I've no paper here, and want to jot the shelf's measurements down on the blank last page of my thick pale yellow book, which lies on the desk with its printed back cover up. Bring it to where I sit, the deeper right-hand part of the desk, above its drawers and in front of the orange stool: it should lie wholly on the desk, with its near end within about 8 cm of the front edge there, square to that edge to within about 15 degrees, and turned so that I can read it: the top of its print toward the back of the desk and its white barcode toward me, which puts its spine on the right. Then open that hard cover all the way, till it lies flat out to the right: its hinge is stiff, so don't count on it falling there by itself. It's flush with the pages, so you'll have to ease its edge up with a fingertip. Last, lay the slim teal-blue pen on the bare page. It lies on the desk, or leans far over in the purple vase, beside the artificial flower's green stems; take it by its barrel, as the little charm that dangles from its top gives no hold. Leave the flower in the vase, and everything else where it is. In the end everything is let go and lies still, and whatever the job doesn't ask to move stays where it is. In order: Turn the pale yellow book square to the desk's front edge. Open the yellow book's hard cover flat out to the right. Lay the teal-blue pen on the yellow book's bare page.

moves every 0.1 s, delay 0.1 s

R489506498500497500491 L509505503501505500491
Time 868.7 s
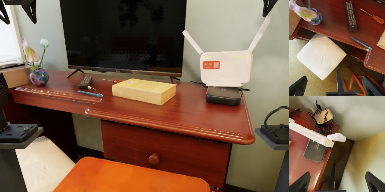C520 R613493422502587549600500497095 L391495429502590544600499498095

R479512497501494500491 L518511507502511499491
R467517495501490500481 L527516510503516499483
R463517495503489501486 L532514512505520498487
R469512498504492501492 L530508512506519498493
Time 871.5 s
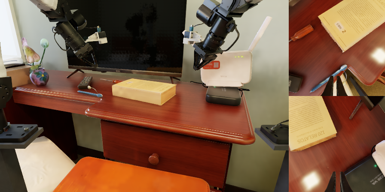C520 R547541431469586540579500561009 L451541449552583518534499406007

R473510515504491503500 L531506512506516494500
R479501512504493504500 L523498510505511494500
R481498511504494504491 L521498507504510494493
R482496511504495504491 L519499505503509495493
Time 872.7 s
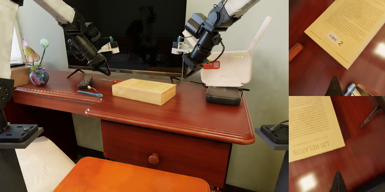C520 R539549436465585538573500568000 L462549454558581512515503401000

R490495504502497502500 L510495500500504496500
R490495504502497502500 L509495500500504496500
R491496504502497502500 L509495500500504496500
R491496504501497502500 L508496500500504496500
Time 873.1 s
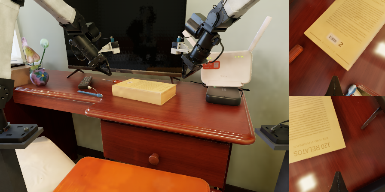C520 R538548437464585539573500568000 L462548454558580512514504401000

R493497503501498502500 L507497499499503496500
R495497501 L505499498499502498500
R497499499 L503499498
hold
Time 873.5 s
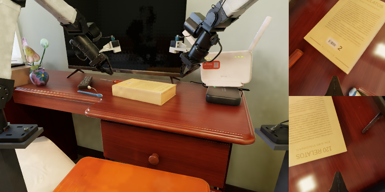C520 R537548437462584539572500570000 L464547454561579510512504401000

hold
hold
L498501499
L498501499
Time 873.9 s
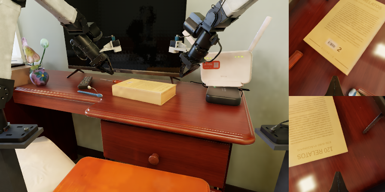C520 R536548437462584539571500570000 L464547454561578510511503401000

hold
hold
R500511504 L498511504
R498522507 L497522507
R498535509 L498534509
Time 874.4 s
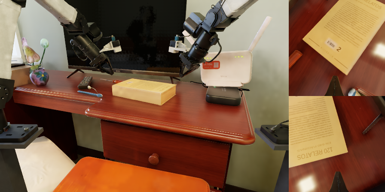C520 R535549438461583539571500570000 L465549454561579509511503401000

R499544508 L499541509
R499543505 L500540504
R496537505 L503536501
R491523508 L508523498
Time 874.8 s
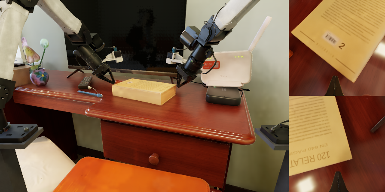C520 R534560440462585538571501570000 L465560455560579507510501401000

R487514511 L514514496503499499500
R488506512501500501500 L512507488502498499500
R489500515502499501500 L509505479501496500500
R491496518503498503500 L506502466500496499500
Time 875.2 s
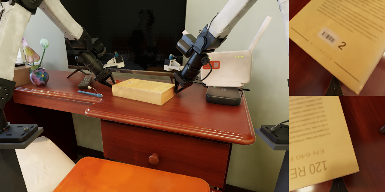C520 R533567442464586536571501570000 L466566454560579511512504401000

R491495522504496504500 L507496456499497499500
R488493525505495506500 L510494449498497498500
R485492525506494506500 L514494448498498497500
R481491525506493507500 L516493451499498496500
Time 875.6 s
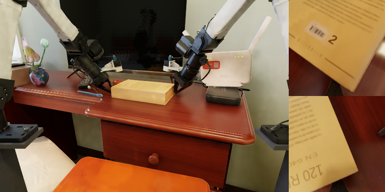C520 R533568445464586535570500571000 L464566444557581514517505402000

R478489525506493507500 L517492453499497495500
R473489524506491508500 L518491457500497494500
R470489522506489509500 L520490460500496494500
R467489519505488509500 L522490464501496494500
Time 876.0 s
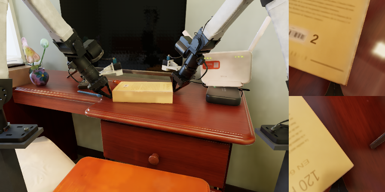C520 R531568453462585537568498573000 L466567427555582514520503402000

R464490515504487509500 L523489467502495494500
R461490512503485509500 L523488471503494494500
R460492509502484509500 L524487476504493493500
R459494505501483508500 L525486481505492493500
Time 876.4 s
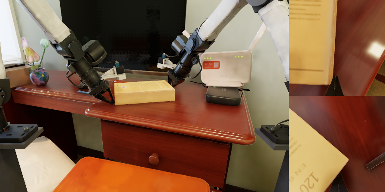C520 R525567460457582538562497578000 L472567414556582512520501402000

R459496502500482507500 L520488485505490495500
R459496500500482506500 L516491488504488497500
R457497497499481506500 L515492489504488497500
R456498494499480506500 L516493491504488497500
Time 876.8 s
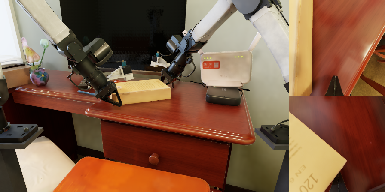C520 R517566466450580534553497585000 L479566405557581514522502402000

R455500492498479505500 L516494493504487498500
R454501489497478505500 L517493496504487498500
R454501486497477505500 L519493498504487498500
R457502482496478505500 L519493503504488497500
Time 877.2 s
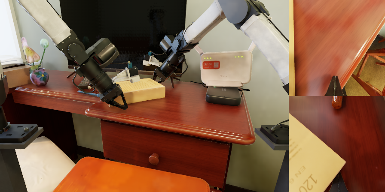C520 R507565470443577528540496591000 L484566399556581517527502404000

R460503478495479504500 L520493507504489497500
R465504476495481504500 L515494509504489497500
R469505474494483503500 L513494509504490497500
R480505481494493503500 L505493502504492497500
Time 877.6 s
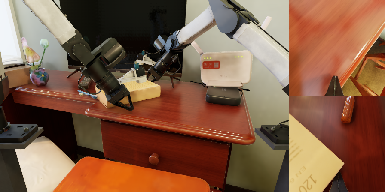C520 R500564471440576523530495595000 L489566397555581520531503405000

R489505490493501503500 L498492495504493497500
R498502490493507503500 L489485497504496494500
R504498490494511503500 L480478501504499491500
R512487483495514503500 L478473510504502487500
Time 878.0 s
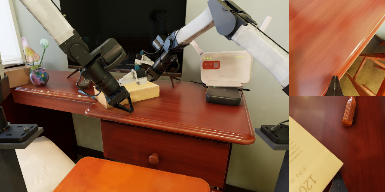C520 R499565471439576523532498595000 L488565394555581520531503405000

R518469479498516502500 L482472515504505484500
R520448482502518503500 L484476515504508484500
R512448494505514504500 L491482508503508488500
R513456491504514503500 L493482507504510487500
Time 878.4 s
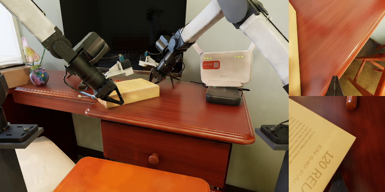C520 R505562462443578526544502590000 L480560398564575519530499405000

R517471482501513501500 L492481508504511486500
R525482468498514498500 L486480511504511484500
R518483476499511499500 L491482507504509487500
R516476478501511500500 L494482507505511486500
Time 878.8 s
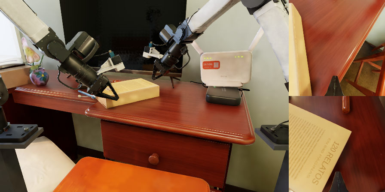C520 R510554454447578532553502585000 L475556402573567513522495403000

R517475477501511500500 L493484509505512485500
R523478467499512498500 L487486514505512484500
R518481475499510499500 L491490509504510487500
R521482474499511498500 L492494508504512488500
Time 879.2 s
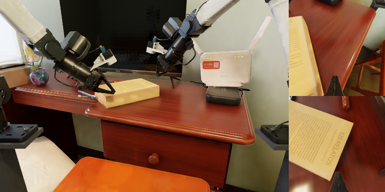C520 R513548447449578536558501581000 L472553407581559509515494401000

R527486472498511497500 L491494511504513487500
R533489464497512496500 L488494518504513485500
R526490472497510497500 L494490516506511487500
R528489475498510497500 L496487514507512486500
